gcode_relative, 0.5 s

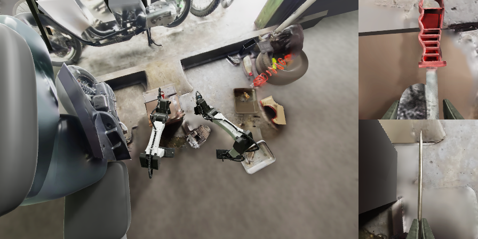R 387 0 351, 51 22 -83, 33 -94 -4, 4. L 349 280 408, 53 15 -84, 28 -96 1, 50. Camera 73 141 1244, 22 1 -98, 3 -100 -1

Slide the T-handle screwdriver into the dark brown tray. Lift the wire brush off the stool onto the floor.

T1 G91 G1 X9.5 Y-45.4 Z4.2 A0.4 B-1.1 C-2.3 S0.0
T2 G91 G1 X-1.9 Y-22.8 Z0.3 A0.0 B-0.1 C-7.0 S8.3
